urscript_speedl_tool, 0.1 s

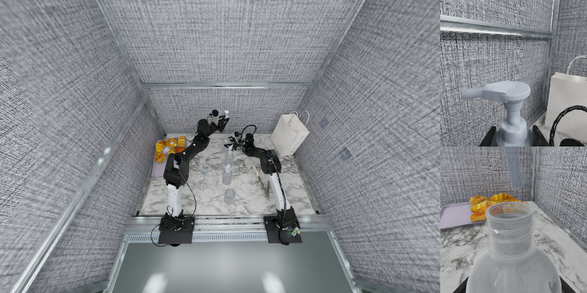R 49 796 673, -99 1 17, 17 2 99, 65. L 39 551 669, 75 -16 64, 65 0 -76, 29. Camera 905, 0 79 62, 100 0 0

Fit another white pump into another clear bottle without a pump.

speedl(in_tool([0.000, 0.000, 0.000, 0.00, 0.00, 0.00]), a=5) # right
rq_move(89) # right
speedl(in_tool([0.018, -0.004, -0.061, -0.01, 0.27, 0.06]), a=5) # left
rq_move(204) # left
